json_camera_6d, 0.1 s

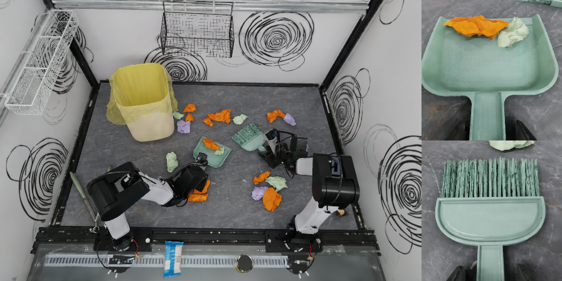R 234 46 1107, -51 -20 84, 78 -51 35, 44. L -40 124 1054, 34 -29 90, 88 43 -19, 43. Camera 986, 2 -51 -86
{"right": {"position": [0.234, 0.046, 1.107], "rotation": [-0.361, -0.834, -0.416, 0.781, -0.515, 0.354], "gripper": 0.044}, "left": {"position": [-0.040, 0.124, 1.054], "rotation": [0.330, -0.853, -0.403, 0.882, 0.431, -0.190], "gripper": 0.043}}

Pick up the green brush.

{"right": {"position": [0.238, 0.036, 1.083], "rotation": [-0.335, -0.828, -0.451, 0.781, -0.511, 0.359], "gripper": 0.044}, "left": {"position": [-0.039, 0.102, 1.025], "rotation": [0.269, -0.839, -0.472, 0.896, 0.398, -0.197], "gripper": 0.044}}
